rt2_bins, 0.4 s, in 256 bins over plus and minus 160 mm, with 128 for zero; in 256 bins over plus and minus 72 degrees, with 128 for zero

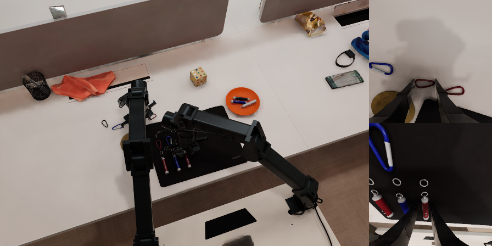R 318 59 21, -14 6 -99, -4 -100 -5, 23. L 539 197 13, 23 10 -97, 36 -93 -1, 40. Camera -238 265 1246, 49 -17 -86, -33 -94 0

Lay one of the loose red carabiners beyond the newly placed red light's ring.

0 136 114 148 126 127 114 181 127 127 141 129 128 126 167
